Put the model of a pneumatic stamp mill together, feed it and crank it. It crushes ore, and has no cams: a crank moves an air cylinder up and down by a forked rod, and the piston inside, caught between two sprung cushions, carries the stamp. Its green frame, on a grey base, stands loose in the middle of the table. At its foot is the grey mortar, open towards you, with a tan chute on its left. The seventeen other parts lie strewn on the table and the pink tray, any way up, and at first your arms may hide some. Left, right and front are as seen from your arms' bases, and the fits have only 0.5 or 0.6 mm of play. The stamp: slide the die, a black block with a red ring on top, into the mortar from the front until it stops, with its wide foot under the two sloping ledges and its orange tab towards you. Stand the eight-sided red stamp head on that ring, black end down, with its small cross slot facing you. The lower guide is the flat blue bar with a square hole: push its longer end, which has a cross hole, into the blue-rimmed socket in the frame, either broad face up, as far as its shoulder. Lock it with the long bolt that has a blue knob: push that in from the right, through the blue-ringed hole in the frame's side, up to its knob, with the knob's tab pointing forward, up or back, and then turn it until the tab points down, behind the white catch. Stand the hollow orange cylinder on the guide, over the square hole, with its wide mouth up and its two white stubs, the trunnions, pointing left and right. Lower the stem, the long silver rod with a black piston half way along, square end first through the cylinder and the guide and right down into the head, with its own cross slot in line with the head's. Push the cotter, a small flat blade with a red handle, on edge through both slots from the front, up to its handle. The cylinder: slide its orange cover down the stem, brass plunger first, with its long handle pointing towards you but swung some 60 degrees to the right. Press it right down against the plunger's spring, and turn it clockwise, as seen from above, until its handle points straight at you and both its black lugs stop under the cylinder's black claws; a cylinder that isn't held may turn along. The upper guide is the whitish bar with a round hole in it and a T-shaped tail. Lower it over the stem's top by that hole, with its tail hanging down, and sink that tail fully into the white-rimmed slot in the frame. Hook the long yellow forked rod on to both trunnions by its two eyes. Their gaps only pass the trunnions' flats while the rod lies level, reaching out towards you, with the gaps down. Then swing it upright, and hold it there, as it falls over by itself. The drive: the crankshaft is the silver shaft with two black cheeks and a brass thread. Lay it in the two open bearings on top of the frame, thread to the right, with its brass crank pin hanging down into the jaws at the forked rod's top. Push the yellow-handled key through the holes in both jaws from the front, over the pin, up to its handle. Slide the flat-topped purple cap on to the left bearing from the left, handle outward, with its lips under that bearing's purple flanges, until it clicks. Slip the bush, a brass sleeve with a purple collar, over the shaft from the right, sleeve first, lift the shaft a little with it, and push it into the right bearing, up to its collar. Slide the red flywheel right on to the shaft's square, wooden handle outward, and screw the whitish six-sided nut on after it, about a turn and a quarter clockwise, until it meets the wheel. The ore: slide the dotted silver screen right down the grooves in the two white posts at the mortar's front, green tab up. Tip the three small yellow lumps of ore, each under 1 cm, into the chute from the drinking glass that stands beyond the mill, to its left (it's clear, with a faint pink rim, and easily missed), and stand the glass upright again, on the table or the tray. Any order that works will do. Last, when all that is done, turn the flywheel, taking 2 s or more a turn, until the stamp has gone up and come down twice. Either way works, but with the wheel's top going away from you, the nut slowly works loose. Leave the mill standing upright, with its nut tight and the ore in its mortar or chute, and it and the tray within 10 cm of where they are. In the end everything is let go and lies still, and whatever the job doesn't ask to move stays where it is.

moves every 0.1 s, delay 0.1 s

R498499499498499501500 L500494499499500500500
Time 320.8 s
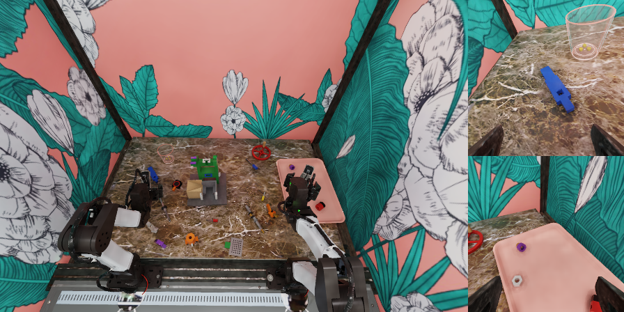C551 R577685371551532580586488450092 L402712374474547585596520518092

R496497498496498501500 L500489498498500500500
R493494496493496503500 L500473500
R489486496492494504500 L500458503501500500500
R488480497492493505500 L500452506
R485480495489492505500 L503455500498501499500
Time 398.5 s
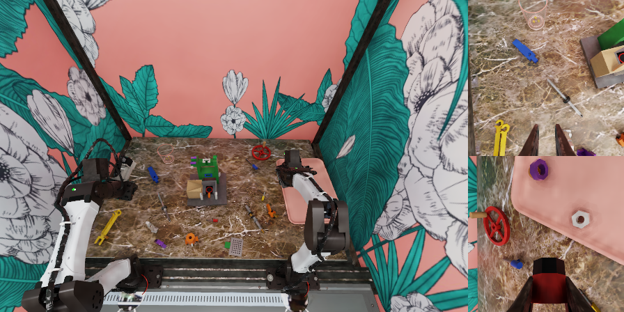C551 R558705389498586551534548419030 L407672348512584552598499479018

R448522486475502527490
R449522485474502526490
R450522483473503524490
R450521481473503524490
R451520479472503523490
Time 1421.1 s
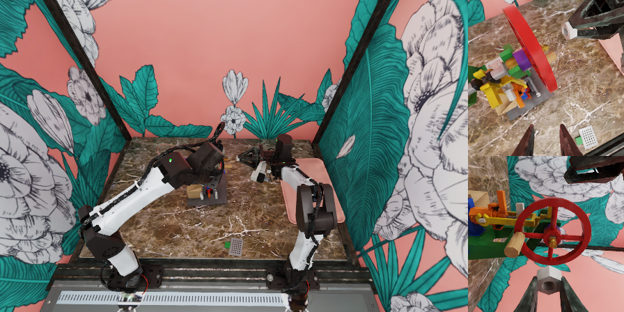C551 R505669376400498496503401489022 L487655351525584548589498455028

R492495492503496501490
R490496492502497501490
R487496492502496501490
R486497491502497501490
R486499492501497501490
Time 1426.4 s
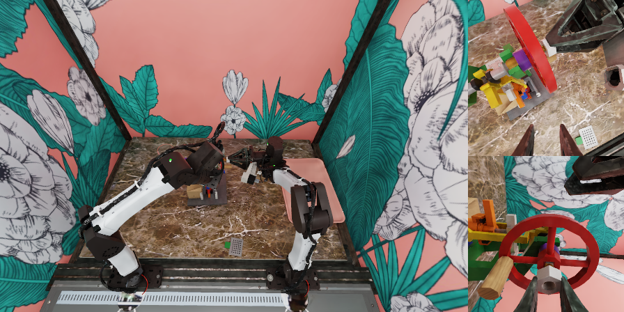C551 R495668373400496493505401487022 L487655351525584548589498455028

hold
R499499500
R496499500
R496499500490499499490
R497499500480499498490
R497499500465499497490
R497499500454499497490
R497499500446499496490
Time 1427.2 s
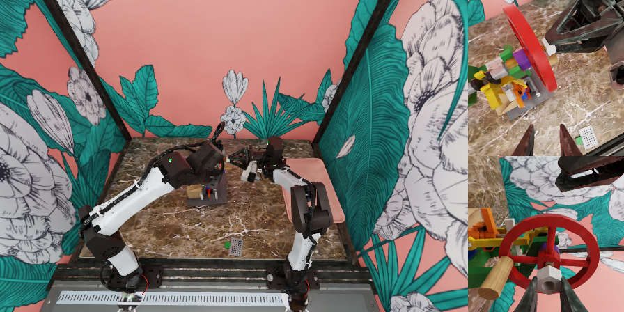C551 R495667373400497493503400506022 L487655351525584548589498455028

R497499499443499496490
R497499500441500495490
R496499499440500495490
R496499499440500495490
R496499500439500495490
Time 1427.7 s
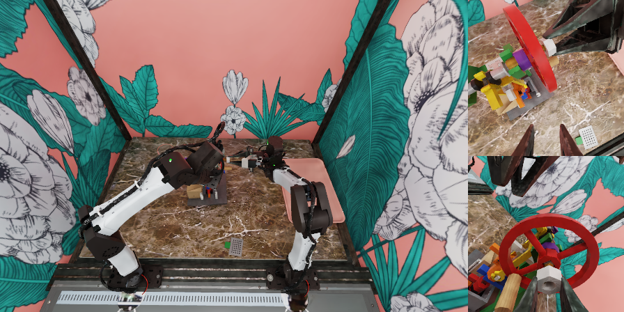C551 R495666371400498495498425566022 L487655351525584548589498455028

R497498500438500495490
R497498500438500495490
R497498500438500495490
R497498500438500495490
R497498500439501495490
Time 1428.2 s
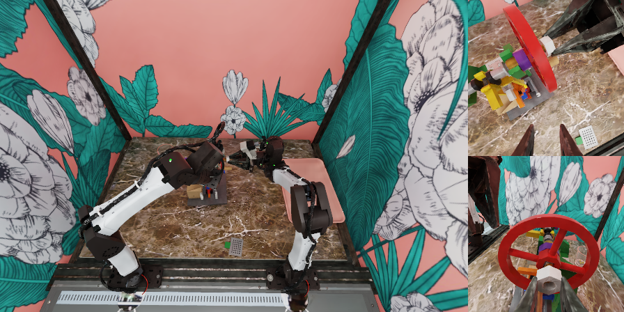C551 R495663370400500495495488599022 L487655351525584548589498455028

R498498501439501495490
R498498501439501495490
R498498501439501495490
R498499501439501495490
R498499501439501495490
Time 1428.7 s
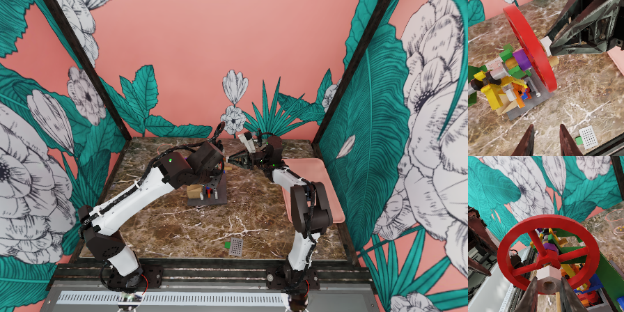C551 R494660372400502494496557582022 L487655351525584548589498455028

R498499501439501495490
R499499502440501495490
R499499502440501495490
R499499502440501495490
R499499502447501496490
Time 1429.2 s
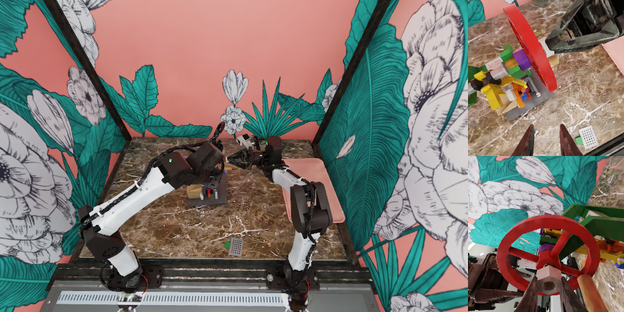C551 R494659375400503491501597523022 L487655351525584548589498455028

R500500502454501496490
R500500502470501497490
R500500502483502499490
R500500502492502499490
R500500502496502500490
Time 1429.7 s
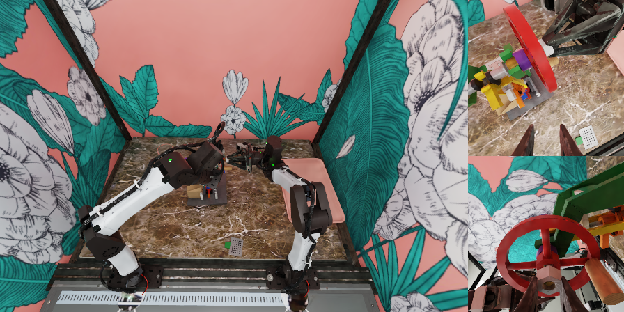C551 R493660376401503490505597478022 L487655351525584548589498455028

hold
hold
hold
R500500502504501500490
R500500502504501500490
